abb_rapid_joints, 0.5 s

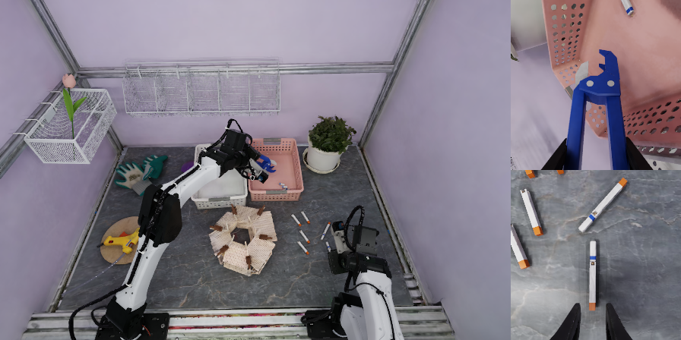R joints -15 43 22 -43 -10 -22, 182 -323 37, 46 6 -89, 14 -99 1, 25. L joints -33 139 126 -26 6 111, 546 -63 131, 59 -51 -63, -30 59 -75, 47. Camera -136 -53 874, 64 -1 -77, -2 -100 0
T_ROB_R: MoveAbsJ [-14.8,42.9,21.5,-42.9,-9.6,-21.7], vmax, fine, tool0;
T_ROB_R: g_MoveTo 25.2;
T_ROB_L: MoveAbsJ [-32.9,139.2,126.2,-26.3,6.3,110.7], vmax, fine, tool0;
T_ROB_L: g_MoveTo 47.4;

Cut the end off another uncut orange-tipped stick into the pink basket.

T_ROB_R: MoveAbsJ [-14.9,44.7,16.1,-36.4,-9.6,-21.6], vmax, fine, tool0;
T_ROB_R: g_MoveTo 25.6;
T_ROB_L: g_MoveTo 45.9;
